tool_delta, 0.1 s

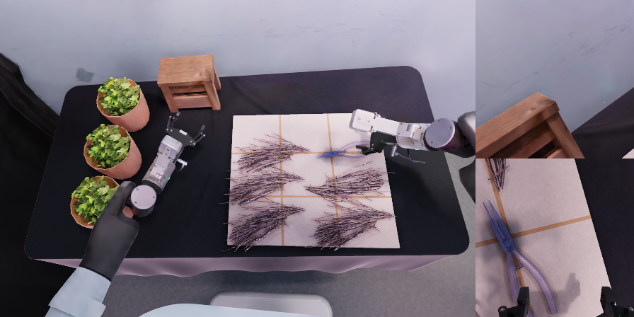R 271 774 409, -36 79 49, 31 -40 86, 70. L -209 754 456, 36 14 92, 84 38 -39, 70. Camera 866, -9 91 41, 100 10 0

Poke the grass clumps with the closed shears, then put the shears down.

R497501501513490490500
